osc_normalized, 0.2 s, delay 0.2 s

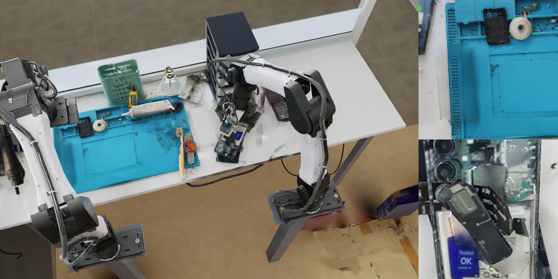R 296 -152 66, -13 13 -98, 64 77 2, 92. L 273 349 306, 48 1 -88, -2 -100 -2, 92. Camera -341 85 1106, 50 -11 -86, -23 -97 0

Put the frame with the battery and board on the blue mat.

[0.000, 0.000, 0.000, 0.000, 0.000, 0.000, -1.00, 0.000, 0.000, 0.000, 0.000, 0.000, 0.000, -1.00]
